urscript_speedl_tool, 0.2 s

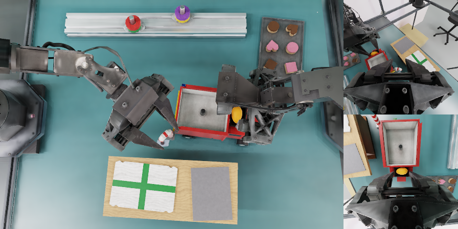R 128 685 159, -30 95 4, 15 0 99, 52. L -33 591 94, 63 59 -50, -62 0 -78, 41. Camera 796, -4 97 23, 100 4 0

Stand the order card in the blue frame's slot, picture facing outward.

speedl(in_tool([0.020, -0.021, -0.103, 0.23, 0.11, 0.23]), a=5) # right
rq_move(74) # right
speedl(in_tool([0.000, 0.000, 0.000, 0.00, 0.00, 0.00]), a=5) # left
rq_move(118) # left
